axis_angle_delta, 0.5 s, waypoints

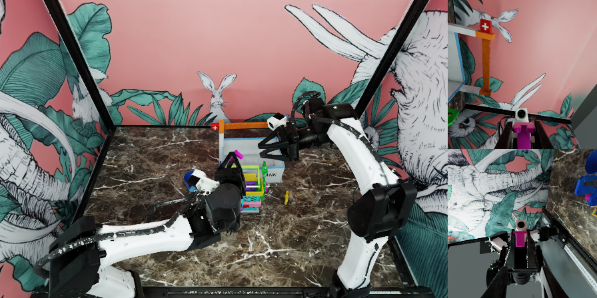R 313 -71 353, -17 96 -22, -3 -23 -97, 35. L 291 15 338, 100 -9 1, 1 22 98, 21. Camera -136 48 887, 64 -1 -76, 0 -100 1

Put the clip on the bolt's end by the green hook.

right position: -0.5 4.2 -0.9; rotation: 0.94 0.29 -0.18 1.6; gripper: 3.5
left position: 0.0 -0.1 -0.2; rotation: 0.83 0.43 -0.35 0.4; gripper: 0.7
